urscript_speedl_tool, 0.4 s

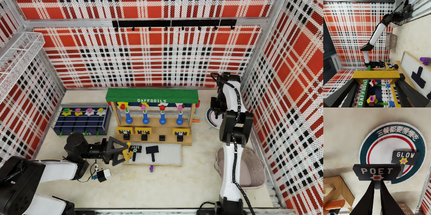R 293 802 625, 0 100 3, 98 1 -19, 13. L -143 676 336, 100 -1 -3, 1 100 -1, 77. Camera 877, -1 77 64, 100 1 0

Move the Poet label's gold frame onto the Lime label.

speedl(in_tool([-0.003, 0.012, 0.028, -0.01, -0.03, 0.02]), a=5) # right
rq_move(255) # right
speedl(in_tool([0.000, 0.000, 0.000, 0.00, 0.00, 0.00]), a=5) # left
rq_move(155) # left
